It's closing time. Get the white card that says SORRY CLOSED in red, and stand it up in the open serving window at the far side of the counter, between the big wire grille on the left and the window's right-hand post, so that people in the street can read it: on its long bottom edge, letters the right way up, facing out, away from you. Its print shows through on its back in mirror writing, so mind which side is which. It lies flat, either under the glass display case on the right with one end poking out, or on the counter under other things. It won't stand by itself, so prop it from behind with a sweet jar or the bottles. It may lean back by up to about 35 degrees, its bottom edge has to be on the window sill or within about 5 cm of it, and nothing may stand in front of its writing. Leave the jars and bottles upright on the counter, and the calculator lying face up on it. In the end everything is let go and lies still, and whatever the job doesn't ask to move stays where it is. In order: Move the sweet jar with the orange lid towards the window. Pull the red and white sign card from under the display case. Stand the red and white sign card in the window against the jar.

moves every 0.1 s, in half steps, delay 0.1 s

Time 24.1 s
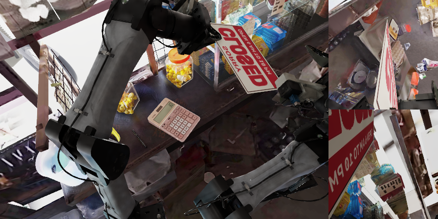C556 R566608346465491593545411507093 L524594359576557531563423487007

R555474511515532510500 L403594493528514572494
R558474513514534511500 L390590506532510580492
R561474512514534511500 L370594515533506590491
R561474512514536511500 L378600524528502586491
R562474514516536512500 L394598537523498579489
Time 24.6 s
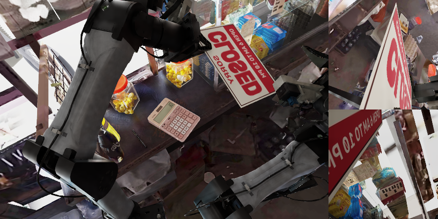C556 R566607346465490593543410506093 L513596350568566533573437475007

R547482508510526511500 L405564549525498568500
R525496506502512508500 L414520528524502555500
R506504502 L431510523518502540500
R496504500 L427490525521502537500
R491504499499494497500 L421478521525504539500
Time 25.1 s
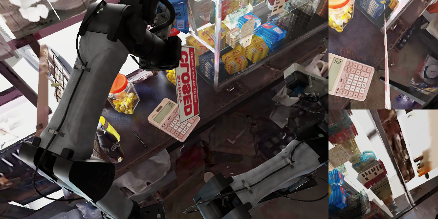C556 R574604348482482597549413493093 L497606354539582541591472470002

R491504499499494497500 L434472518523502531500
R493508500497494501500 L428464521526504533500
R493512500495494504500 L419458520527504536500
R494510501496494502500 L427460518525504532500
R496508500 L422458522524504534500
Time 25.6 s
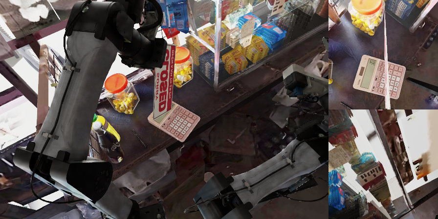C556 R573604348480482596546412493093 L483605357522584549594496465002

R497508501 L419458527524506537500
R500506500 L421462528521504534500
R502506501 L422466533521506534500
R502506501 L419466541522508536500
R503506499 L422468545522508536500
